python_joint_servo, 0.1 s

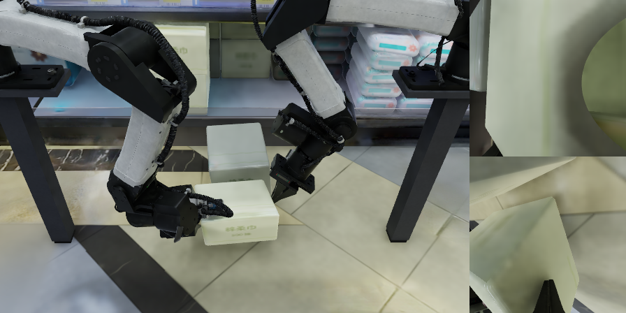R joints 82 176 50 65 -11 98, 14 -94 -301, -12 50 -86, -27 -85 -46, 0. L joints -115 182 69 38 -48 -13, -11 83 -315, 59 -47 -65, -77 -9 -63, 60. Camera -631 9 361, 77 -2 -64, -1 -100 1
right.servo_j([1.426, 3.071, 0.875, 1.137, -0.190, 1.717])
right.gripper.move(0.000)
left.servo_j([-2.011, 3.174, 1.204, 0.660, -0.830, -0.233])
left.gripper.move(0.060)

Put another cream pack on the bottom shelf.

right.servo_j([1.424, 3.047, 0.882, 1.201, -0.206, 1.720])
left.servo_j([-2.010, 3.140, 1.208, 0.717, -0.851, -0.229])
